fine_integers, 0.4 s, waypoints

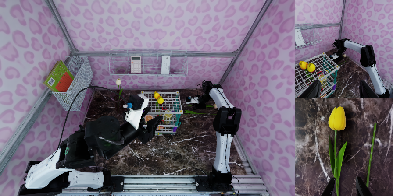R 487 -291 78, 10 30 -95, 99 -7 8, 29. L 151 42 518, 67 -72 -15, -71 -69 12, 55. Camera -81 59 886, 63 1 -77, 0 -100 -1
48726,-29109,7764,-21535,-20270,-4275,2870,15064,4246,51777,18992,-6903,15398,5475

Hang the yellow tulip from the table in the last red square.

47255,-28784,5871,-21209,-19878,-3408,2958,15064,4246,51777,18966,-6922,15409,5552
